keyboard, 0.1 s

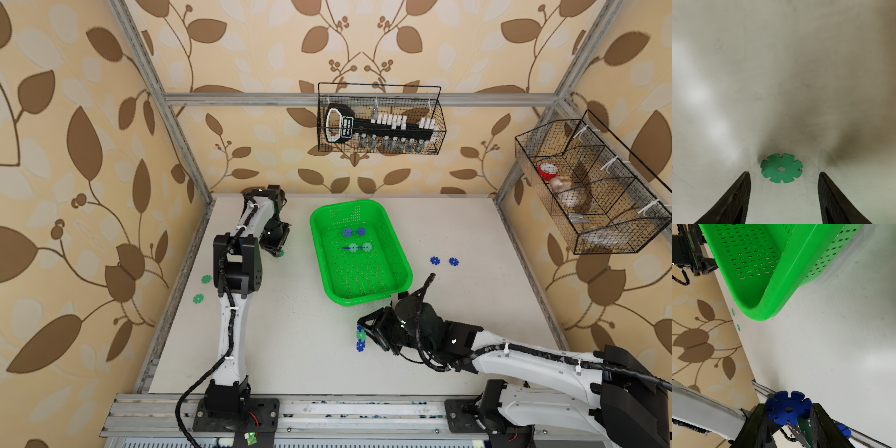R 72 757 291, -71 60 37, 49 80 -35, 31. L -200 859 600, 0 100 0, 26 0 96, 50. Camera 882, 0 77 64, 100 0 0

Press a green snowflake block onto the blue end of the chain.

R> x11 L> d1 f1 i1
